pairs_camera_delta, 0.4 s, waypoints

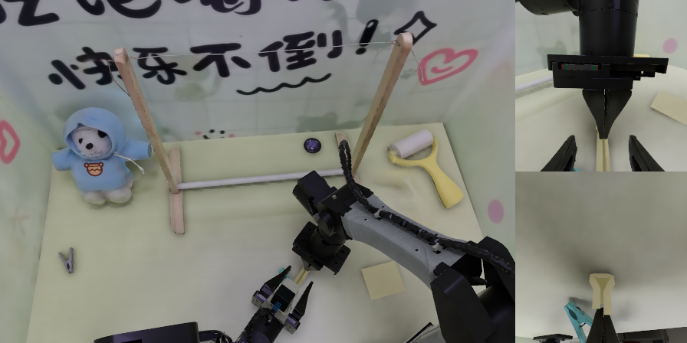R 108 200 809, -22 63 74, 81 55 -23, 1. L 81 217 771, 60 -67 44, 80 54 -26, 50. Camera 852, -1 -43 -90

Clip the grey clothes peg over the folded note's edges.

R: position x=-6 y=-6 z=-2 rotation rx=+4.7 ry=-4.5 rz=+2.7 grip=-1 | L: position x=-50 y=+5 z=-48 rotation rx=-11.7 ry=-4.0 rz=-4.4 grip=+2
